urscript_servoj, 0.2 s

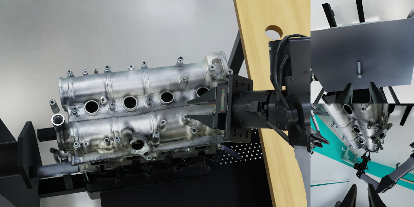R joints 6 85 109 -82 -44 103, 289 -78 364, 28 74 -61, -93 7 -35, 19. L joints 34 124 116 -79 0 -56, 358 471 119, 3 4 -100, 100 -2 3, 28. Camera 0 2 987, 44 -2 -90, -1 -100 1
servoj([0.1058, 1.4905, 1.8942, -1.4355, -0.7694, 1.8043]) # right
rq_move(201) # right
servoj([0.5848, 2.1565, 2.0230, -1.3774, -0.0084, -0.9709]) # left
rq_move(179) # left

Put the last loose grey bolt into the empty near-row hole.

rq_move(199) # right
servoj([0.5967, 2.1854, 2.0449, -1.3661, 0.0102, -0.9760]) # left
rq_move(176) # left
